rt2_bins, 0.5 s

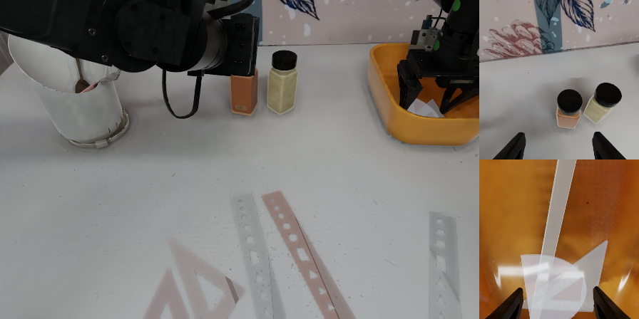R 459 -296 26, 5 1 -100, -5 -100 -2, 68. L 428 47 159, 87 -15 -47, -18 -98 -2, 61. Camera 8 18 360, 70 2 -71, 0 -100 -3

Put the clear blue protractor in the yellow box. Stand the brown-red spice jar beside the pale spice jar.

0 125 128 151 128 128 128 59 128 128 128 129 128 129 79
